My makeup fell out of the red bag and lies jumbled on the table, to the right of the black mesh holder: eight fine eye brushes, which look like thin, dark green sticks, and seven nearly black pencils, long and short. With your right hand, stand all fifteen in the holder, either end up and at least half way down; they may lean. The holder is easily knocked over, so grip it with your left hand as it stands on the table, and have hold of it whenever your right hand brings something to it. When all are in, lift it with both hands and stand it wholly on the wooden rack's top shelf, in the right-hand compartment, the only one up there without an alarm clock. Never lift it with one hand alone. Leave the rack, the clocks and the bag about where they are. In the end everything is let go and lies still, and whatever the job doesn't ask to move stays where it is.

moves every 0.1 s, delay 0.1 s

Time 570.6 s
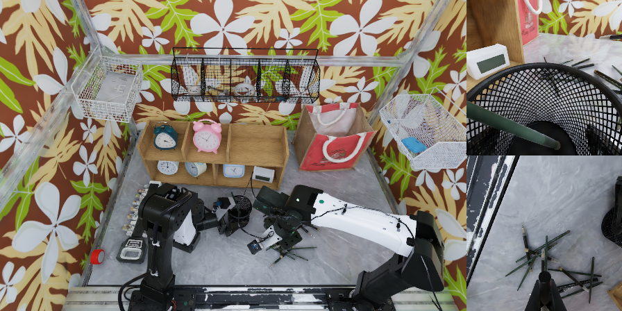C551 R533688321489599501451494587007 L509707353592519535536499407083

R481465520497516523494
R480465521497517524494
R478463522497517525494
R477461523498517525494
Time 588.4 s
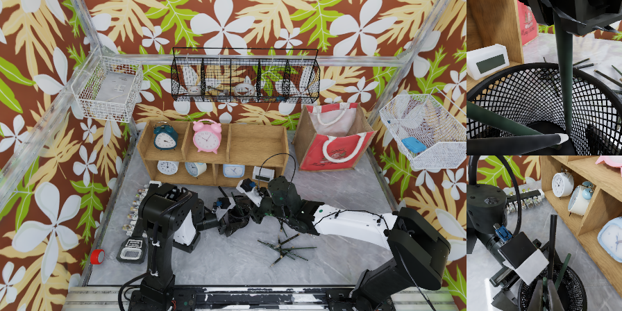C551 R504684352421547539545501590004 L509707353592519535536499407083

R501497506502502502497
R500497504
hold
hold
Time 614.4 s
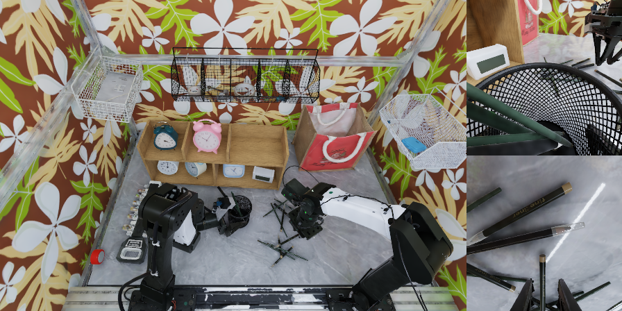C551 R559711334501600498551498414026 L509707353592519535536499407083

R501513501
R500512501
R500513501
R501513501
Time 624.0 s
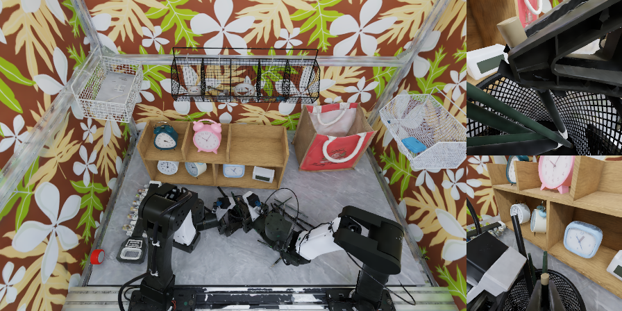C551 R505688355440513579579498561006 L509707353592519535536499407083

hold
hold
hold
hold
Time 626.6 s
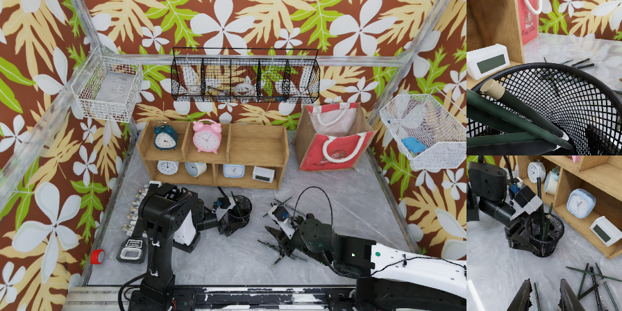C551 R530679328439552560565489576030 L509707353592519535536499407083

R539521467481491476500
R540519467481491477500
R535521473482491477500
R528523478482491477500
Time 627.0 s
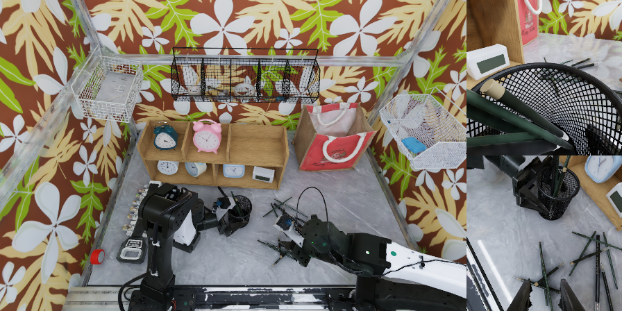C551 R540685319448574543555490583030 L509707353592519535536499407083

R513529492483491477500
R500532502483491479500
R496524505488493485500
R492517506490493490500
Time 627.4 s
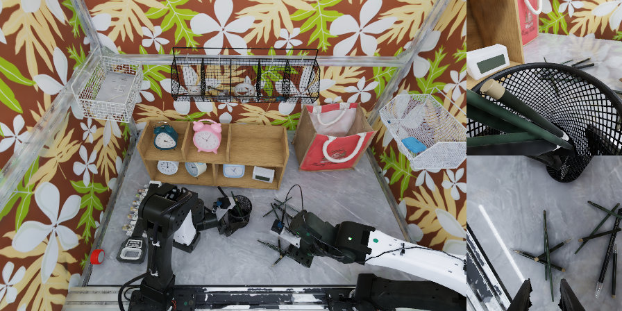C551 R544696318467591525547493588030 L509707353592519535536499407083

R489509508493493494500
R486510512493494494500
R489512510493495493500
R492505507495496496500
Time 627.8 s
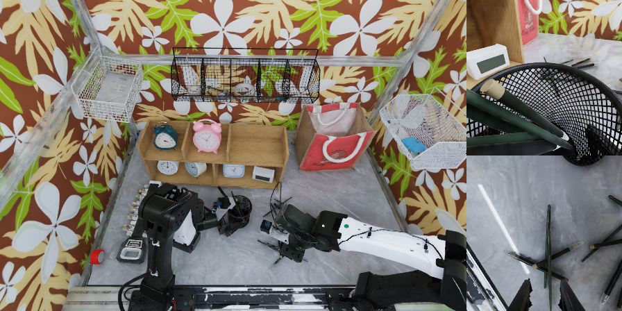C551 R541703320477596515541496591030 L509707353592519535536499407083

R493501506496497498500
R494501506497498498500
R495503506496498497500
R496504505496498497500
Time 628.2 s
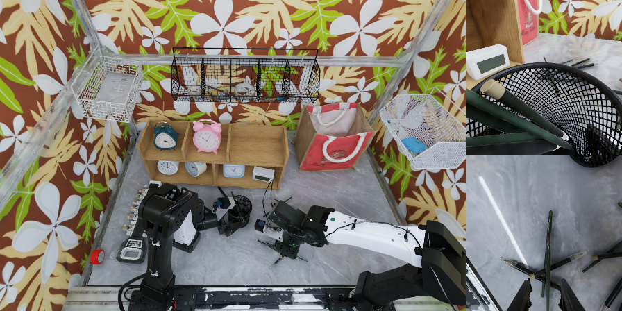C551 R539705322480597511537498593030 L509707353592519535536499407083

R497503505496499497500
R497502504496499497500
R497502504496499497500
R499500503497499497500
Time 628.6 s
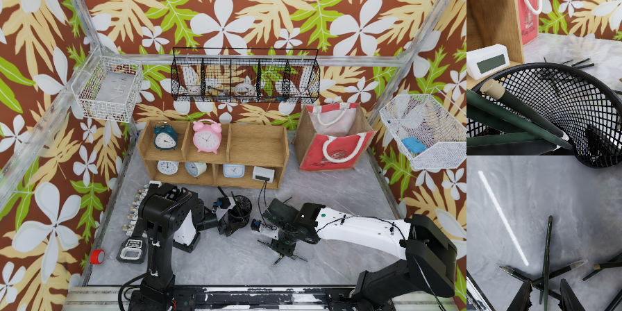C551 R537707323483598508536499593030 L509707353592519535536499407083

R501498502497500498500
R502497501
R502497500
R502497500
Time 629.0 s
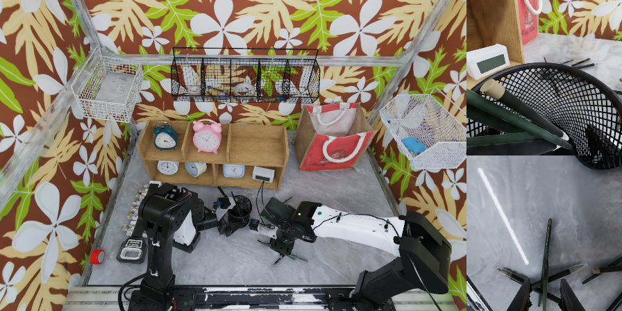C551 R537708324484598507535499594030 L509707353592519535536499407083

R502497500
R501498500
hold
hold
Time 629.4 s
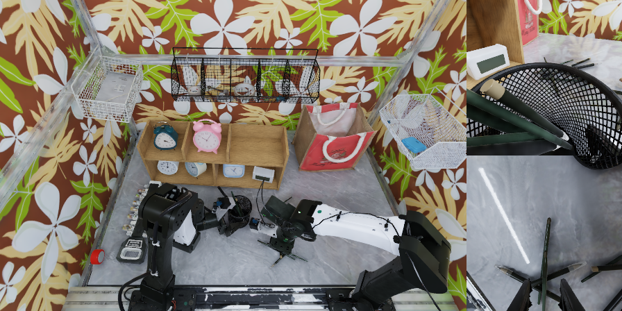C551 R537707324484599506535500594030 L509707353592519535536499407083

hold
hold
hold
hold
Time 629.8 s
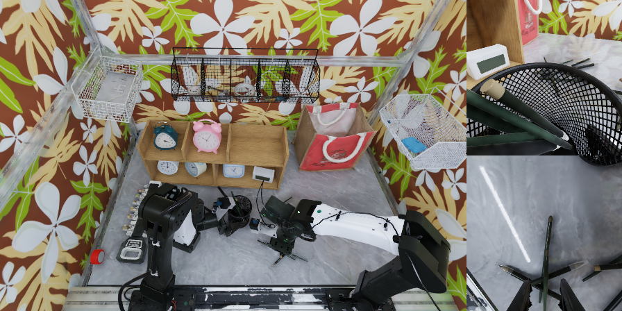C551 R537707324485599505535501594030 L509707353592519535536499407083

R500506501501500500493
R500511501501500500493
R500512501
R502515500
R503515499
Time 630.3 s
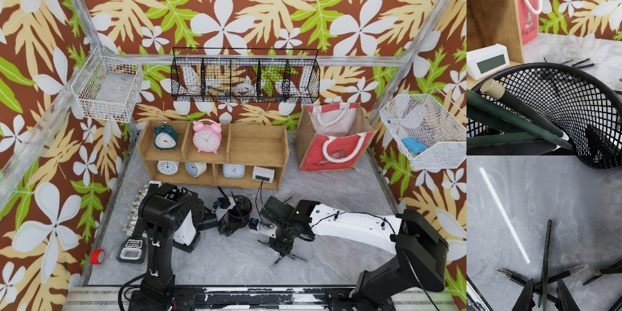C551 R536709324484599505535501594024 L509707353592519535536499407083

R503515499
R503514500
R503513500
R503514500
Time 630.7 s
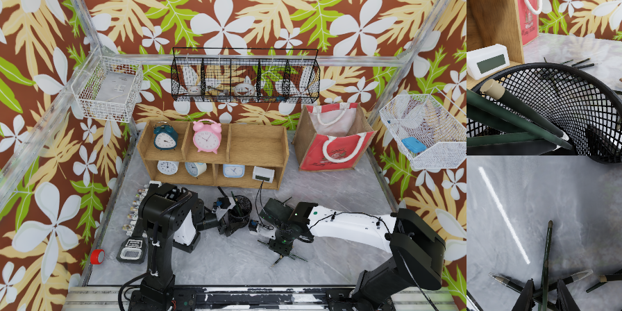C551 R536712324484599505535501594024 L509707353592519535536499407083

R503513499
R503511498
R503508499
R503506499
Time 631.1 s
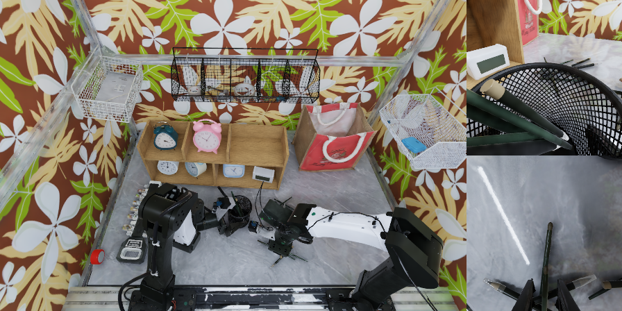C551 R536714324484599505535501593024 L509707353592519535536499407083

R503506498
R504506498
R504506498
R504505498
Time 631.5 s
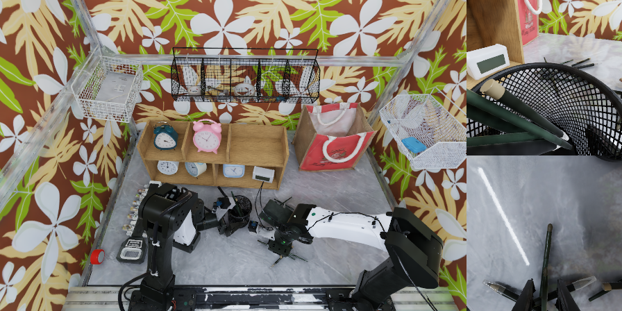C551 R536714324484599505535501593024 L509707353592519535536499407083

R502503499
hold
hold
R501500501500500500485
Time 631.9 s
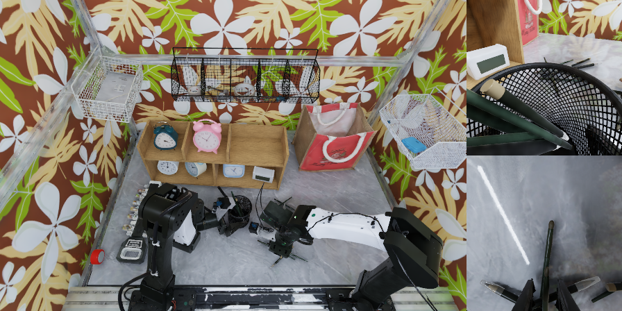C551 R537715324484599505535501593024 L509707353592519535536499407083

R501501500500500500485
R501500500500500500492
hold
hold
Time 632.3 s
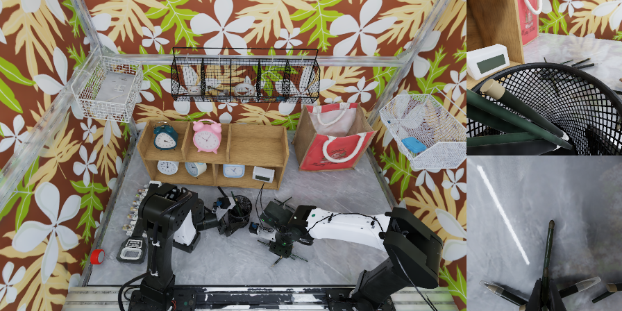C551 R537716324484599505535501594007 L509707353592519535536499407083

hold
R500499500500500500494
R500499500500500500494
R500488500
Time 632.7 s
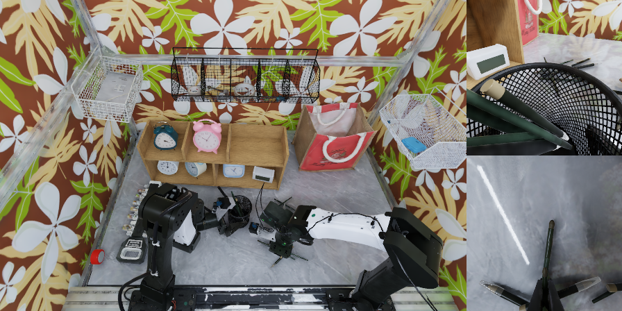C551 R537716324484599505535501594004 L509707353592519535536499407083

R500477500
R499463501
R497452502
R498453502
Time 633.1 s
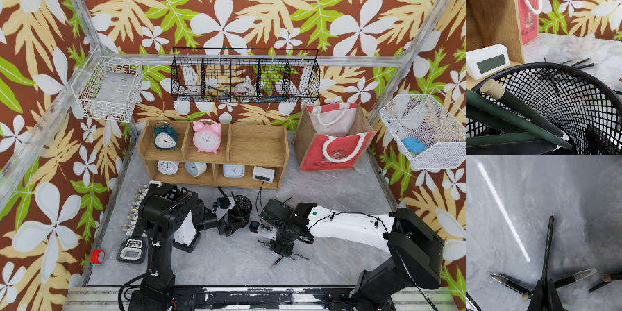C551 R537711324485599504535501594004 L509707353592519535536499407083

R502460499
R505476497
R505485497
R503490498
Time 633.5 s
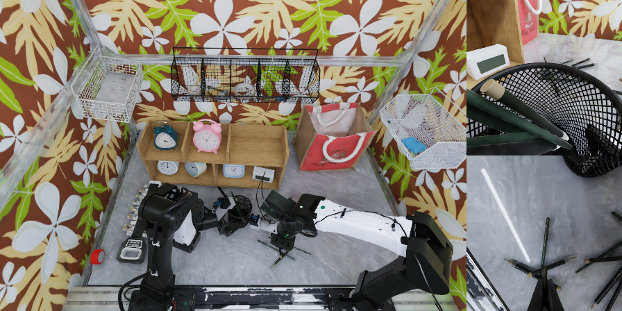C551 R537701324485599505535501594004 L509707353592519535536499407083

R500490500
R498490501
R497490502
R497490502
